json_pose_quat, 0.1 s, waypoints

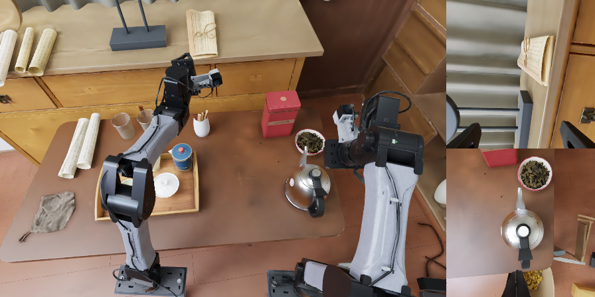R 272 -270 316, 47 1 -88, 3 -100 0, 0. L 601 136 329, 99 -6 -9, -10 -12 -99, 78. Camera -86 -1 883, 55 3 -83, 3 -100 -1
{"right": {"position": [0.272, -0.270, 0.316], "rotation": [0.003, -0.970, -0.013, -0.244], "gripper": 0.000}, "left": {"position": [0.601, 0.136, 0.329], "rotation": [0.431, -0.537, 0.506, -0.519], "gripper": 0.078}}

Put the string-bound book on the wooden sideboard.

{"right": {"position": [0.271, -0.270, 0.316], "rotation": [0.001, -0.969, -0.008, -0.245]}, "left": {"position": [0.568, 0.131, 0.329], "rotation": [0.392, -0.566, 0.517, -0.508], "gripper": 0.088}}
